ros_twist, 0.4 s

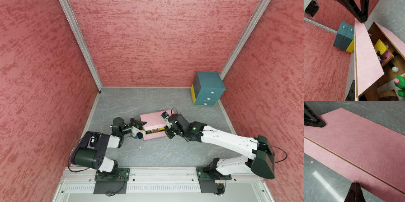R 231 -18 163, 49 42 -76, 66 -75 1, 0. L 274 114 146, 40 -91 -11, -43 -9 -90, 2. Camera -130 85 869, 64 -2 -77, -1 -100 2

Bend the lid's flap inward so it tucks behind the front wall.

right_twist: {linear: {x: 0.000, y: 0.000, z: 0.000}, angular: {x: 0.00, y: 0.00, z: 0.00}}
right_gripper: {position: 0.000}
left_twist: {linear: {x: 0.000, y: 0.000, z: 0.000}, angular: {x: 0.00, y: 0.00, z: 0.00}}
left_gripper: {position: 0.000}
